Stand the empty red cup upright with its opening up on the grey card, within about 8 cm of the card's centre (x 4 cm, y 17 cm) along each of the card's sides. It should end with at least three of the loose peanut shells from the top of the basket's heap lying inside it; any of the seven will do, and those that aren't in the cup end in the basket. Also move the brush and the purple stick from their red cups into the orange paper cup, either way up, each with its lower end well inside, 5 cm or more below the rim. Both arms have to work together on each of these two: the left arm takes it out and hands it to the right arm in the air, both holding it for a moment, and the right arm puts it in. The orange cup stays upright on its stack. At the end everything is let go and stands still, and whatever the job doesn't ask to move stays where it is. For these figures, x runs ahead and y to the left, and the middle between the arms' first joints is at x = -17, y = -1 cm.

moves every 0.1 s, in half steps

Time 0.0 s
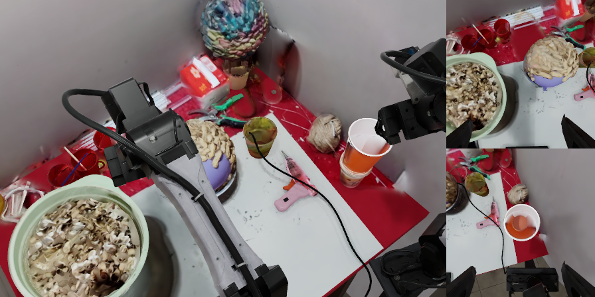C558 R575706392482588544594501535092 L463707373485589544593498536092

L493508506500498504460
L485514511502496507460
L468532522500490517462
L456546530501486524479
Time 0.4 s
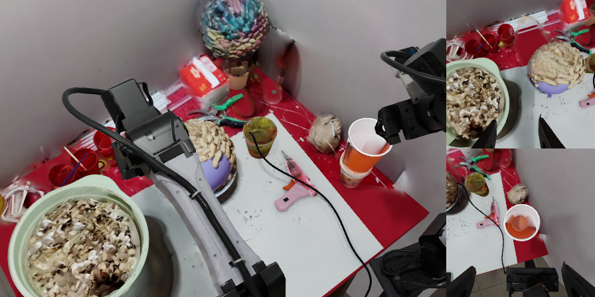C558 R575706392482588544594501535092 L460711377480587545593502537037

L467536517498488521490
L463536512498484523500
L453534522502482529500
L448546525501480530500
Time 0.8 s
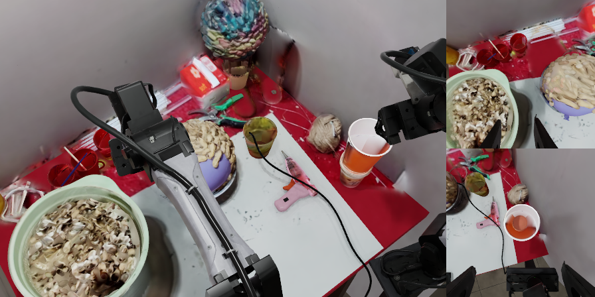C558 R575706392482588544594501535092 L453718383466583545589513543032

L446552522498480532500
L444554523497478531500
L443556525497478531500
L440562526495478530500
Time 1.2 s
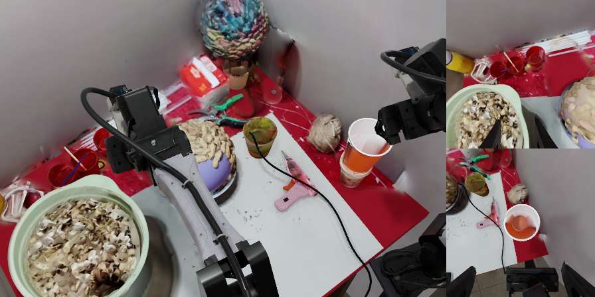C558 R575706392482588544594501535092 L444726390449574544582526551032

L443564525493478529500
L447558520493478529500
L462542509493482523500
L468534505495484519500
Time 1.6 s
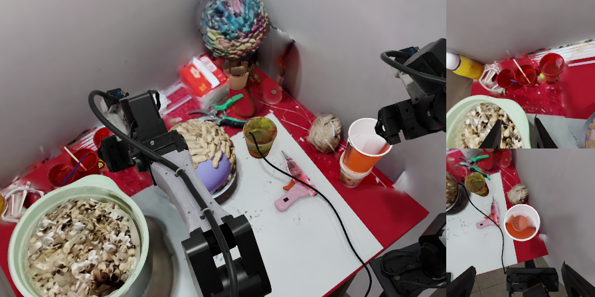C558 R575706392482588544594501535092 L437735395436567538573537557032

L469526507497486518500
L473530509496488516500
L479530505495490513500
L481524504495492513500
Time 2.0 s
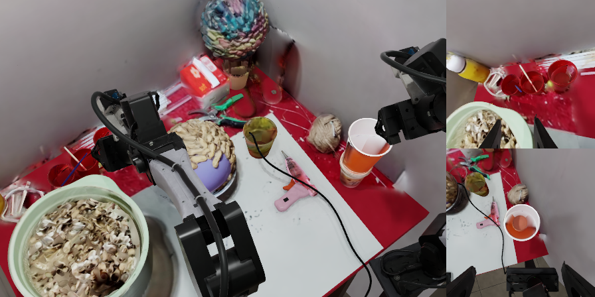C558 R575706392482588544594501535092 L433738397430562535567542561032

L486518503496494511500
L489518502495494509500
L489520502495496509500
L488520504496496509500
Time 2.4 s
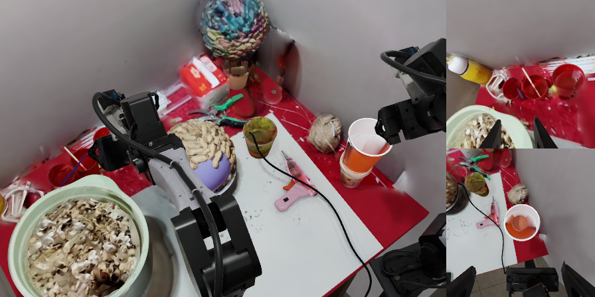C558 R575706392482588544594501535092 L431740399427559534564544563032

L490520503495496509500
L494516500493496506500
L496512499494498504500
L499506497496498505500
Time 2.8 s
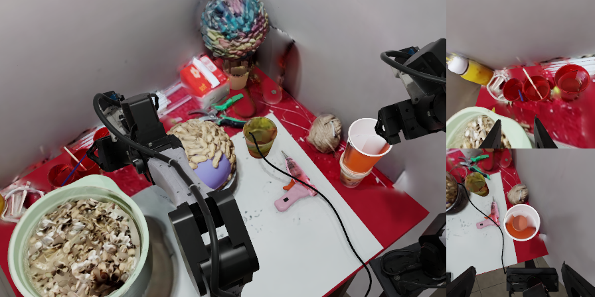C558 R575706392482588544594501535092 L430741399425558532563546563032

L498504499
L501506498
L501506498
L501506498
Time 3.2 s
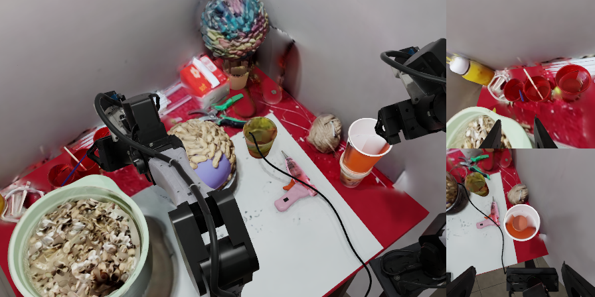C558 R575706392482588544594501535092 L430742399424557532562547563032

L498504499
hold
hold
hold
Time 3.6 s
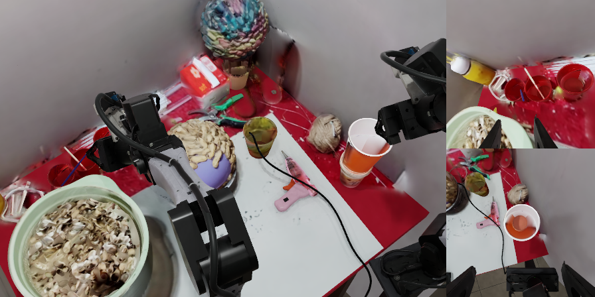C558 R575706392482588544594501535092 L429742399424557531561548563032

hold
L494510504
L487520506
L477532508
L474536507
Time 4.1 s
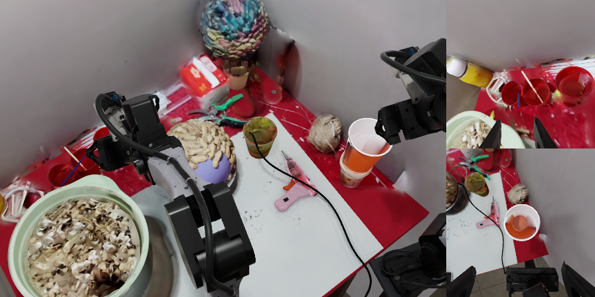C558 R575706392482588544594501535092 L428745401423556532561548563032

L473534504
L474528501
L478522500
L482520502
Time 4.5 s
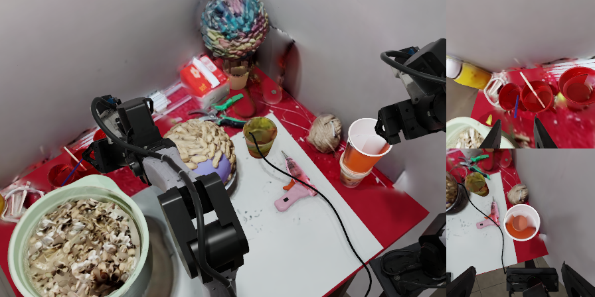C558 R575706392482588544594501535092 L425749402423556531561549563032

L482518502
L482518502
L485514501
L485512501
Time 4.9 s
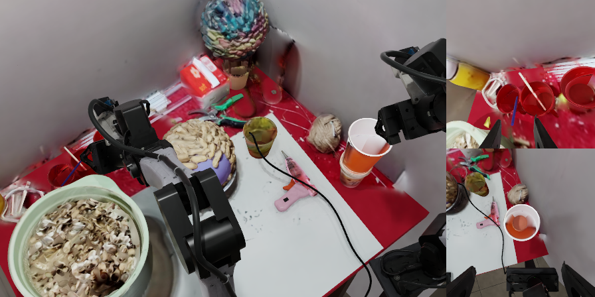C558 R575706392482588544594501535092 L423751402423556531561549562032

L484510502
L487506501
L489504500
L491500501
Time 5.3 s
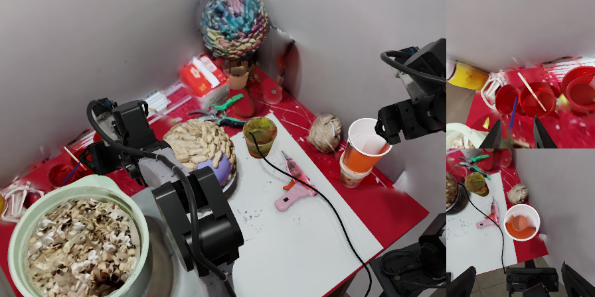C558 R575706392482588544594501535092 L423752403423556531561549562032

L491500501
L491500501501500498495
L491500501501500498495
L491498501503500499490
L495494502503502499490
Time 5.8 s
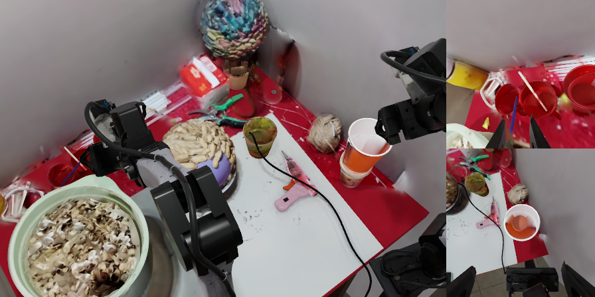C558 R575706392482588544594501535092 L422753402424557530561549562021

L496492505503502499490
L498492506502502501490
L499492504502500501492
L499490504502500501494
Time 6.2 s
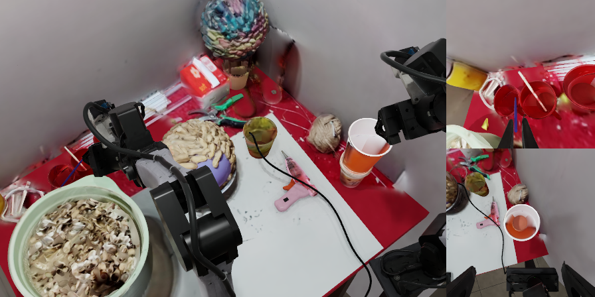C558 R575706392482588544594501535092 L422753402424558531562549561006

L497490503502500501495
L497492503
L499496502
L499496502
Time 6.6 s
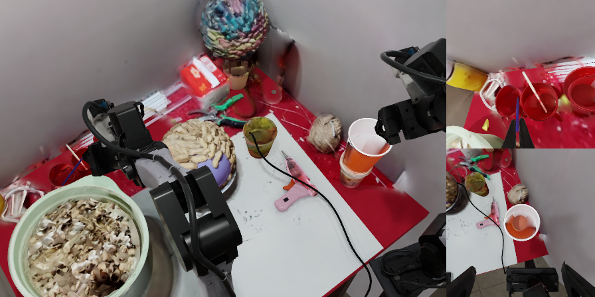C558 R575706392482588544594501535092 L421753403424557531562548562002

L500496500
L500496500500500500505
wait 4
R497500501499500502460 L503494499501500503500
R493500502499500504460 L507488498
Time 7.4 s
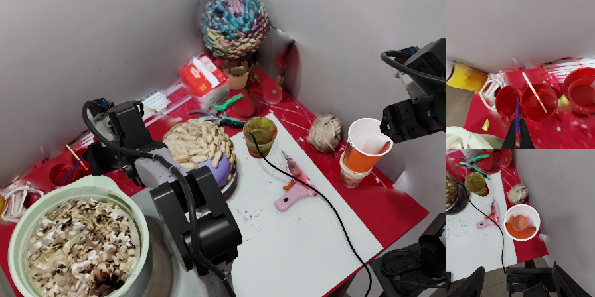C558 R575706392482588544593501535063 L421753403424557531562548562002

R484502502497500507469 L515472495504500506500
R477502504496500511488 L524456494508500507500
R465502508493500517494 L532438489511500511500
R457506507490500520500 L541432484510498513500
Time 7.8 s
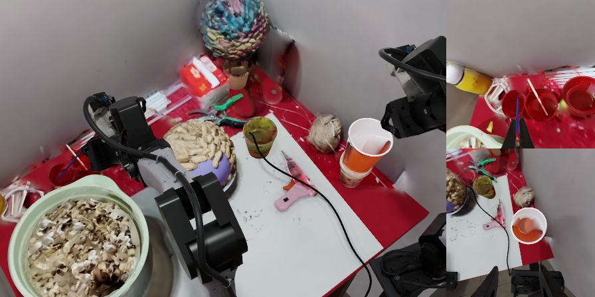C558 R571705393476587543593507537042 L423744403423553535561547564002

R450508508487500523500 L543436478510498513500
R444510506484502526500 L541440473508496512500
R440510507482502530500 L535446471510496502500
R440510507481502531500 L534448473512496492500
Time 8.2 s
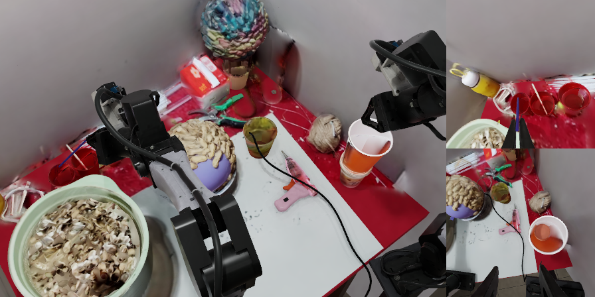C558 R563706395465585538590521537042 L428734400421548538560546566002

R440510507481502531500 L534454479515496478500
R438508504480502531500 L534446494523496468500
R441510503480502531500 L536438506530498460500
R440510505480502531500 L538438508534498455500
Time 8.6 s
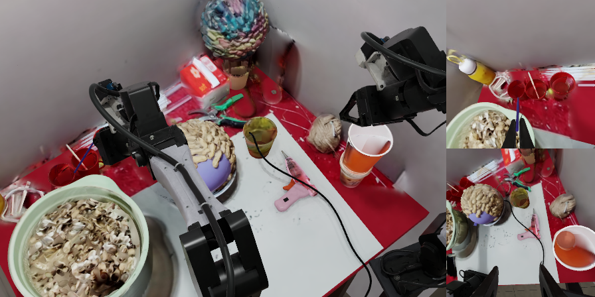C558 R553707397451581533585537536042 L434728397430561537565534567002

R445508502480502531500 L539442509536498452500
R450508502480502531500 L536446506535498449500
R454508502477500532500 L536448506533498448500
R459506501477500532500 L538448506533498448500
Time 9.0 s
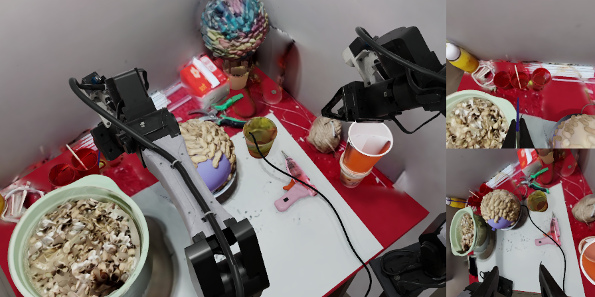C558 R544707399438574528578553533042 L438720396446572544569509572002

R464504499477500532500 L539450509531498448500
R467504496478498530500 L542456508530500445500
R470502495479498533500 L541460510528500444500
R470498495478498534500 L542468512524502443500
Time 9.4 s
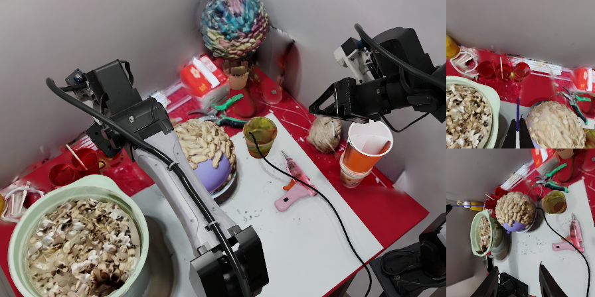C558 R538709401427565522569567529042 L443710394464578552566482572002

R473496492478498534500 L542472514522502442500
R476492489481498533500 L542472514522502442500
R478492489481498533500 L545474511522502442500
R478492489479498533500 L550478511522502442500
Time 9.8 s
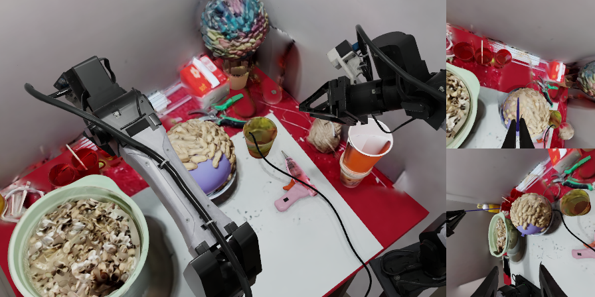C558 R533709401417553518556579525042 L448705393485579560557458570002

R480494490479498533500 L555488508522504442500
R480494490479498533500 L557498507523504440500
R480494490478498530500 L561506502521504440500
R482494491478496530500 L569514494518504438500
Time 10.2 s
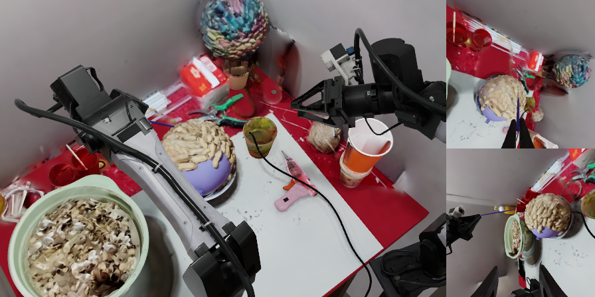C558 R528709402409539514542589520042 L455704393506573568543437565002

R481494493478496530500 L572512491519504439500
R482498491476496529500 L573506490521502441500
R481500493474496528500 L571502489522502442500
R481504493475496527500 L571502489521502440500
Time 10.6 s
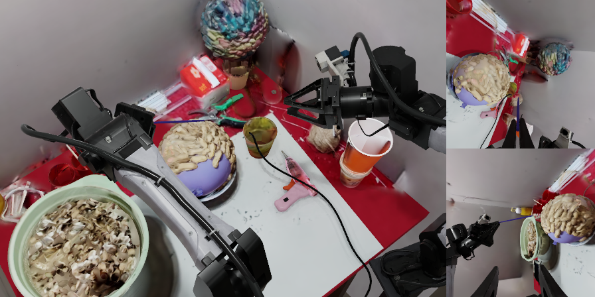C558 R525707402403523512524596517042 L464706391524563574524422558002

R481508495473496526500 L569504488519504439500
R478514496472496523500 L569506488518504436500
R480518496471496519500 L565504487517504440500
R481516493473494513500 L561502487515504446500
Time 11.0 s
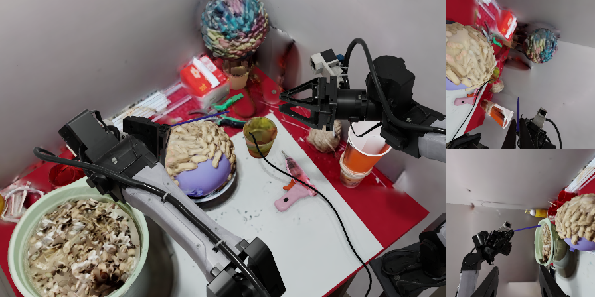C558 R522706404401508511510599510042 L472707390538547580503413550002

R486514492477494510500 L554500487513504451500
R490512492483496506500 L540502490508502462500
R492512493485496505500 L534504490504502467500
R492510493490496505500 L531506491503502469500
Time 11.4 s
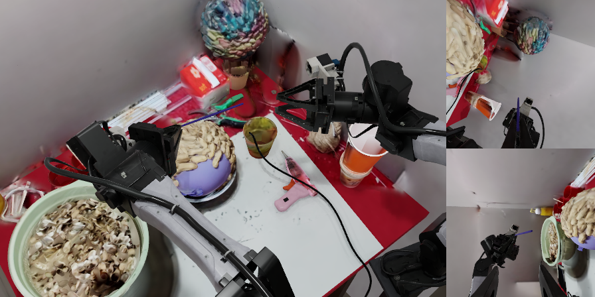C558 R520707404401504510504600504042 L476706389544536582491411544002

R491510495490496505500 L532510489503504469500
R490510492490496505500 L532510489503504469500
R492510493492496503500 L528510489501504475500
R494510493493498502500 L528510489501504475500
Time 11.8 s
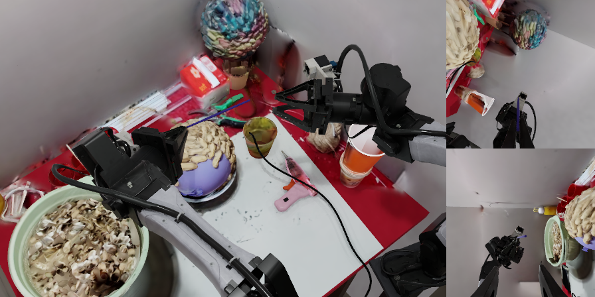C558 R519707404400501509502600502042 L478706389547529583483411541002

R493510495493498502500 L525510490502504477500
R495508496495498502500 L523512492500504478500
R495510496 L521512491498504482500
R497510497 L517512494497504486500
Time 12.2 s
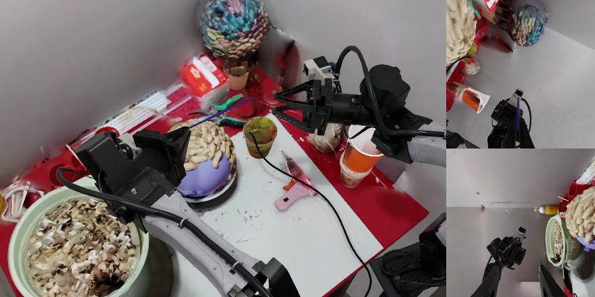C558 R519707403400500508500600501042 L480706388548526584477411540002

R497508497 L516512493497504490500
R497506497 L513512494498504493500
R499504497 L513512494498504493500
L512510496498504493500
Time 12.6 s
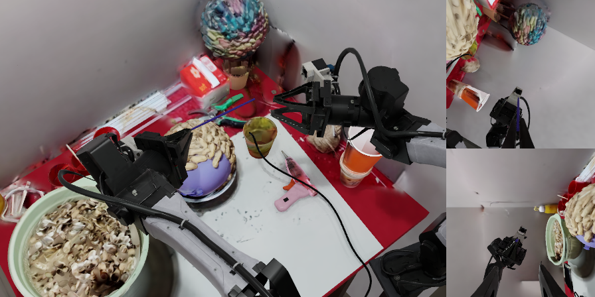C558 R519708403400501508501600500042 L481707388549525583475412541002

L510506497
L505502498
hold
hold
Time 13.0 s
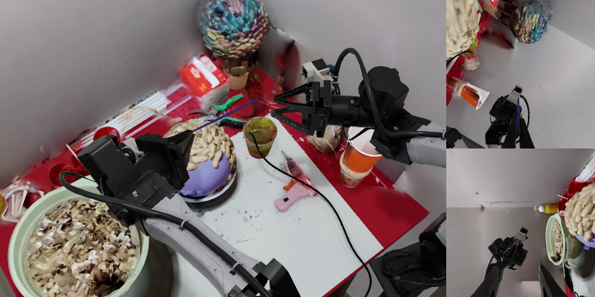C558 R519708403400500508500600500042 L481707387550524583474413541002

hold
hold
R490498505
R480496507501498498500
R466492510501496498500
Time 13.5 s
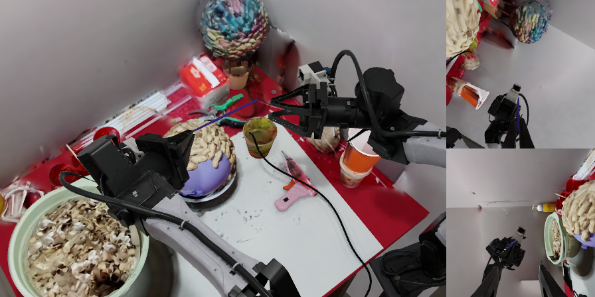C558 R517711403400503507502600497042 L481707387551524583474413541002

R463476513504496501500
R462464515507496503500
R469464514509498504500
R475466510509500504500
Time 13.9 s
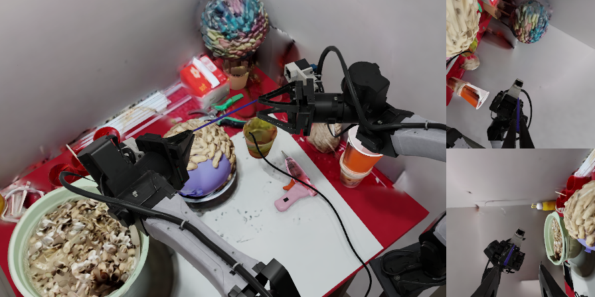C558 R512710404400504503503600497042 L481707387551524583474413541002

R479470505509500504500
R479470505509502504500
R479472505509502504500
R481472504509502504500
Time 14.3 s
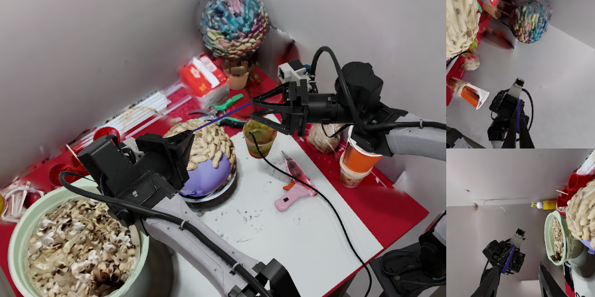C558 R509710403400504502504600497042 L481707387551524583475413541002

R481472504509502504500
R487470506509504505500
R491470507509504505500
R495470509507504505500
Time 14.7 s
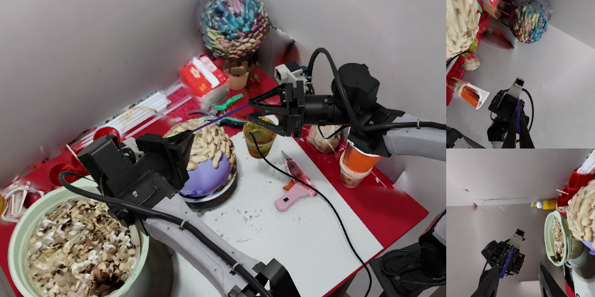C558 R507710403400504502504600497042 L481707387551524583475413541002

R496470509507502505500
R495470509509502505495
R495470509509502505495
R497476507507502503490
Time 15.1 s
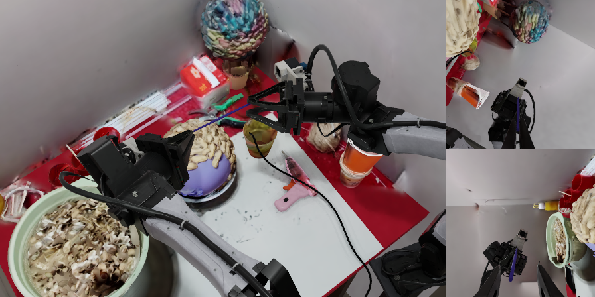C558 R507708403400502503502600499036 L481707387551524583474413541002

R499486504506502502490
R499494502502502501490
R500498500500500500490
R500498500500500500490
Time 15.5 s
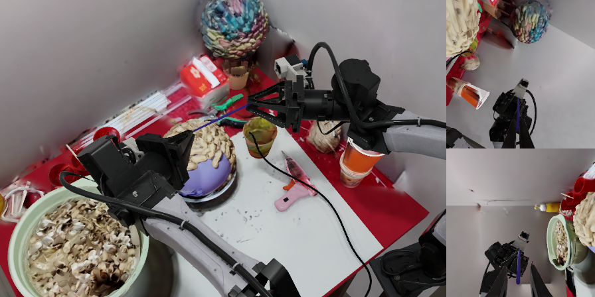C558 R507707404400502504502600500021 L481707387551524583474413541002

R500498500500500500490
R501500498500500500490
R501500498500500500492
R501500498500500500494
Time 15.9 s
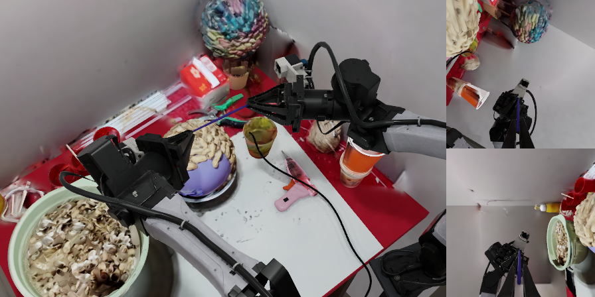C558 R507707404400502504502600500006 L481707387551524583474413541002

R501500498500500500495
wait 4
R500498500500500500505
hold
hold
hold
L499500502502500501530
L499500502502500501530
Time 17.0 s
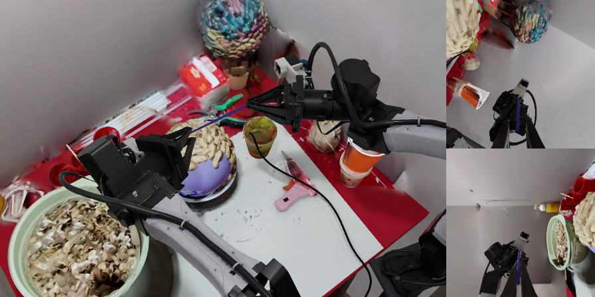C558 R507707404400502504502600500003 L481707387550524583475412541023

L500500500500500500516
hold
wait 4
R509496504 L492500493500498500500
R518492509 L486500486500494500500
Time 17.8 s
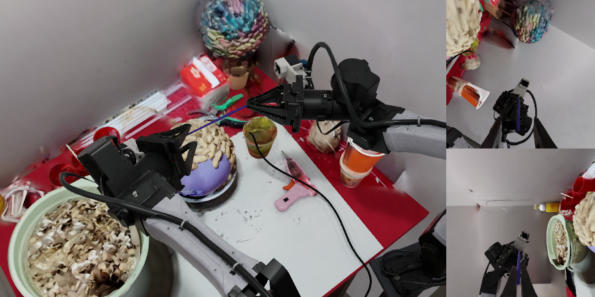C558 R507707404400503504503600500003 L481707387550525583474413542031

R537486510507500494500 L469498481500490506500
R555478513514502491500 L455498478498486512500
R569468505527504487500 L444502489494486528500
R572466496536504484500 L432504504492486542500
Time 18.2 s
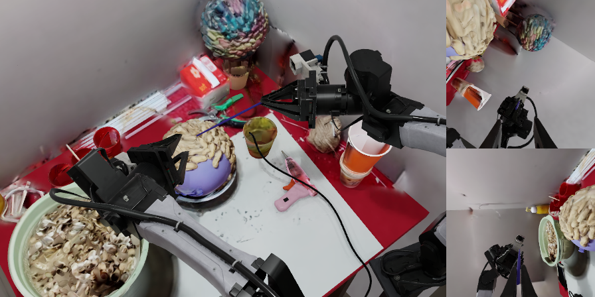C558 R515707406401513507513599501003 L476710383545530584471416546031

R571472489544504481500 L429516517487486551500
R569476488547504478500 L429526522482484553500
R568480490551504475500 L432532527477484553500
R568480496551508473500 L431532529475484554500
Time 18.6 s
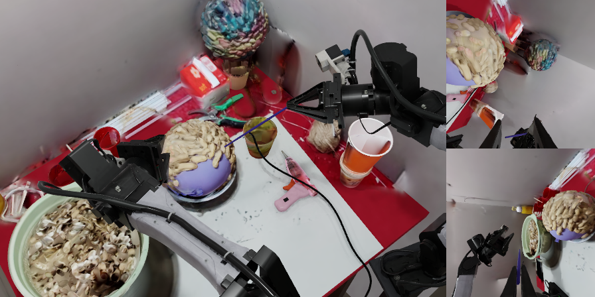C558 R527705402405527512529594516003 L468715386531547583486416553031

R569482499554510472500 L432530531475484554500
R572484502555510470500 L428530530472484556500
R571486504553510469500 L426530529472482556500
R571488506551510468500 L422530530471482557500
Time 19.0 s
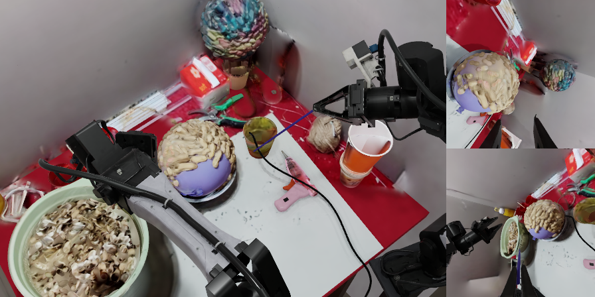C558 R538704399411540523546582534003 L461721390514564576502423564031

R569490505549512468500 L422528530472480556500
R571492506549512468500 L421526527472480556500
R572492507547514467500 L421524527472480556500
R577494506546514464500 L419522526472480556500
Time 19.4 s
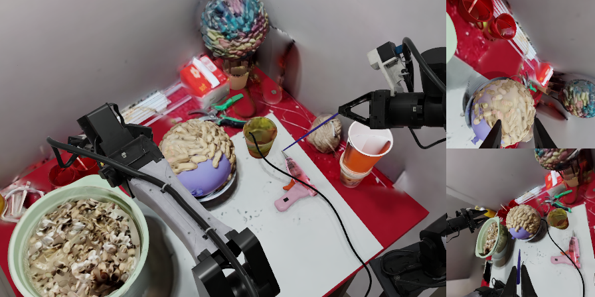C558 R550702396420548536560564548003 L453728395494575566514435575031

R577494506546514464500 L419520526474480556500
R577494506544514464500 L420518525474480556500
R575496506542514463500 L420516523472480556500
R575498506542514463500 L420514523472480556500
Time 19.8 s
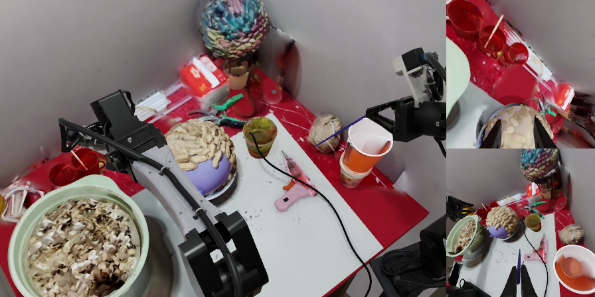C558 R562701394431551551572540557003 L445735399473580554522451584031

R575498506540514462500 L418512524471480557500
R578498504539516461500 L419512522470480559500
R571498504536516463500 L420510523471480557500
R567496505535514466500 L421508521471480557500
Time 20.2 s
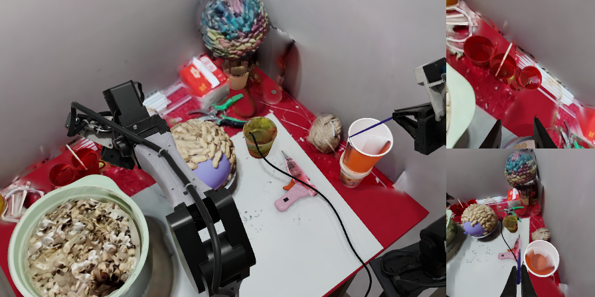C558 R573700392444551565580515558003 L437742403451577540526469591031

R551500507525512473500 L424506520471480557500
R538502506519508479500 L426504520471480557500
R523506507510506487500 L428504519469480557500
R512508507503506493500 L428502519470480555500
